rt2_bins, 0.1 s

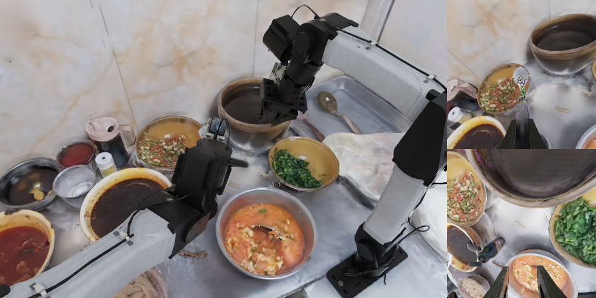R 340 -277 222, 25 21 -94, -49 -81 -31, 32. L 321 -91 219, 82 -42 -39, -55 -78 -30, 13. Camera -74 84 710, 58 -34 -74, -50 -87 0

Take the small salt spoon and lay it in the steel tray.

0 127 133 129 130 129 127 165 126 124 127 129 126 125 255
